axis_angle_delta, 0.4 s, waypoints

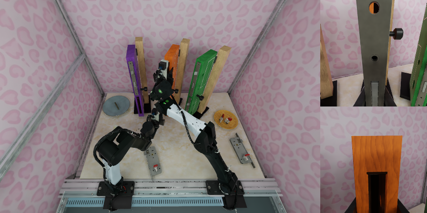R 504 9 449, 90 -38 23, -39 -92 0, 40. L 408 51 206, 92 -37 13, -37 -93 3, 20. Camera -111 59 883, 63 0 -78, -1 -100 0

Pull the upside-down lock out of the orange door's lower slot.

right position: -0.6 -0.3 -0.1; rotation: 0.54 0.26 -0.80 1.9; gripper: 7.2
left position: 0.0 -0.1 -0.5; rotation: 0.52 0.70 -0.49 0.9; gripper: 0.0
